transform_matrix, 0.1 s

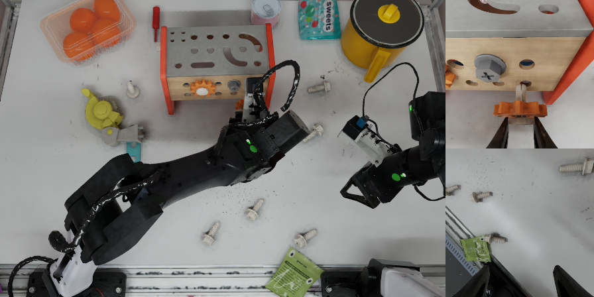R 194 -256 150, 1 40 -92, 62 -72 -31, 69. L 369 -55 92, 79 6 -61, 5 -100 -3, 25. Camera 12 10 876, 33 -1 -94, 0 -100 1
right matrix: 0.783 0.622 0.011 0.194 0.567 -0.721 0.399 -0.256 0.256 -0.306 -0.917 0.150; gripper: 0.069
left matrix: 0.614 0.050 0.788 0.369 0.008 -0.998 0.056 -0.055 0.789 -0.028 -0.614 0.092; gripper: 0.025

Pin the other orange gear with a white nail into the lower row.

right gripper: 0.070
left matrix: 0.610 0.046 0.791 0.370 0.025 -0.999 0.038 -0.059 0.792 -0.003 -0.610 0.096; gripper: 0.001
